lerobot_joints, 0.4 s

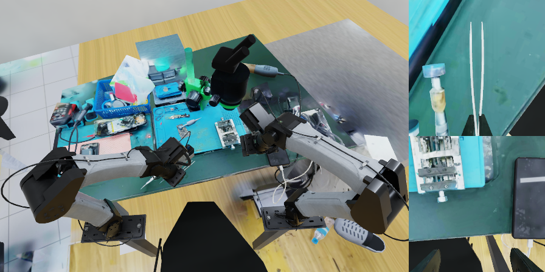R joints 36 67 53 -58 11 30, 215 -190 129, 36 3 -93, 9 -100 0, 70. L joints -52 82 38 -26 -2 -5, 177 91 16, 23 -23 -95, -72 -69 0, 6. Camera -180 -2 837, 54 -2 -84, -6 -100 -1
{"right_j1.pos": 36.4, "right_j2.pos": 67.3, "right_j3.pos": 53.4, "right_j4.pos": -58.0, "right_j5.pos": 10.9, "right_j6.pos": 29.7, "right_grip.pos": 76, "left_j1.pos": -52.3, "left_j2.pos": 82.4, "left_j3.pos": 37.9, "left_j4.pos": -26.4, "left_j5.pos": -2.1, "left_j6.pos": -5.3, "left_grip.pos": 7}

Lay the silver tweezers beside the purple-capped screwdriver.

{"right_j1.pos": 36.4, "right_j2.pos": 67.3, "right_j3.pos": 53.4, "right_j4.pos": -58.0, "right_j5.pos": 10.9, "right_j6.pos": 29.7, "right_grip.pos": 76, "left_j1.pos": -52.3, "left_j2.pos": 82.5, "left_j3.pos": 38.5, "left_j4.pos": -26.9, "left_j5.pos": -2.0, "left_j6.pos": -5.3, "left_grip.pos": 23}
